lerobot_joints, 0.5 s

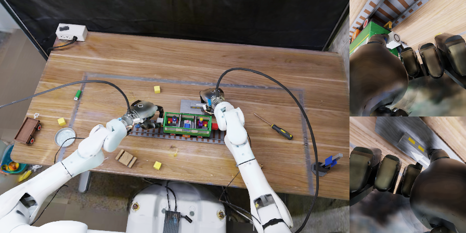R joints -38 -17 -26 -90 -71 -8 39, 628 -71 34, 8 35 -94, -100 0 -8, 18, tips 37 -143 241, 38 -171 241, 32 -137 144, 51 -142 133, 63 -144 118. L joints 47 60 38 -121 25 17 -15, 511 105 92, 6 -38 -92, 100 -2 7, 17, tips -39 152 232, -40 178 233, -17 148 143, 1 156 132, 19 161 122. Camera 32 1 1135, 43 4 -90, 9 -100 0
{"right_j1.pos": -37.7, "right_j2.pos": -16.8, "right_j3.pos": -25.6, "right_j4.pos": -90.0, "right_j5.pos": -70.5, "right_j6.pos": -8.1, "right_j7.pos": 38.6, "right_grip.pos": 19, "right_thumb_x.pos": 37.0, "right_thumb_y.pos": -143.1, "right_thumb_z.pos": 241.1, "right_index_x.pos": 38.0, "right_index_y.pos": -170.6, "right_index_z.pos": 241.2, "right_middle_x.pos": 31.6, "right_middle_y.pos": -137.4, "right_middle_z.pos": 143.6, "right_ring_x.pos": 50.9, "right_ring_y.pos": -141.6, "right_ring_z.pos": 132.6, "right_little_x.pos": 62.6, "right_little_y.pos": -143.8, "right_little_z.pos": 118.4, "left_j1.pos": 46.7, "left_j2.pos": 60.3, "left_j3.pos": 38.2, "left_j4.pos": -121.1, "left_j5.pos": 24.6, "left_j6.pos": 16.6, "left_j7.pos": -15.3, "left_grip.pos": 18, "left_thumb_x.pos": -39.1, "left_thumb_y.pos": 151.8, "left_thumb_z.pos": 232.4, "left_index_x.pos": -39.9, "left_index_y.pos": 178.3, "left_index_z.pos": 232.7, "left_middle_x.pos": -17.1, "left_middle_y.pos": 148.2, "left_middle_z.pos": 143.1, "left_ring_x.pos": 0.7, "left_ring_y.pos": 155.9, "left_ring_z.pos": 132.1, "left_little_x.pos": 18.7, "left_little_y.pos": 160.7, "left_little_z.pos": 122.1}

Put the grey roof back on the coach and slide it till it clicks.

{"right_j1.pos": -34.3, "right_j2.pos": -17.7, "right_j3.pos": -23.5, "right_j4.pos": -105.8, "right_j5.pos": -71.1, "right_j6.pos": -11.7, "right_j7.pos": 56.6, "right_grip.pos": 0, "right_thumb_x.pos": 37.0, "right_thumb_y.pos": -143.1, "right_thumb_z.pos": 241.1, "right_index_x.pos": 38.0, "right_index_y.pos": -170.5, "right_index_z.pos": 241.2, "right_middle_x.pos": 31.6, "right_middle_y.pos": -137.4, "right_middle_z.pos": 143.5, "right_ring_x.pos": 50.9, "right_ring_y.pos": -141.6, "right_ring_z.pos": 132.6, "right_little_x.pos": 62.6, "right_little_y.pos": -143.8, "right_little_z.pos": 118.4, "left_j1.pos": 46.7, "left_j2.pos": 60.3, "left_j3.pos": 38.2, "left_j4.pos": -121.1, "left_j5.pos": 24.6, "left_j6.pos": 16.6, "left_j7.pos": -15.3, "left_grip.pos": 12, "left_thumb_x.pos": -39.1, "left_thumb_y.pos": 151.8, "left_thumb_z.pos": 232.4, "left_index_x.pos": -39.9, "left_index_y.pos": 178.3, "left_index_z.pos": 232.7, "left_middle_x.pos": -17.1, "left_middle_y.pos": 148.2, "left_middle_z.pos": 143.1, "left_ring_x.pos": 0.7, "left_ring_y.pos": 155.9, "left_ring_z.pos": 132.1, "left_little_x.pos": 18.7, "left_little_y.pos": 160.7, "left_little_z.pos": 122.1}
